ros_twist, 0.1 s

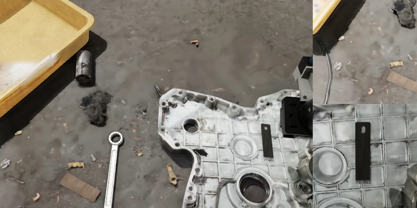R 347 -278 164, 23 -1 -97, -6 -100 0, 40. L 274 271 312, 48 -1 -87, -2 -100 0, 94. Camera 98 -18 699, 48 2 -88, 3 -100 0

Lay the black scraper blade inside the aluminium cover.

right_twist: {linear: {x: 0.003, y: -0.004, z: -0.003}, angular: {x: 0.00, y: 0.00, z: 0.00}}
right_gripper: {position: 0.040}
left_twist: {linear: {x: 0.000, y: 0.000, z: 0.000}, angular: {x: 0.00, y: 0.00, z: 0.00}}
left_gripper: {position: 0.094}
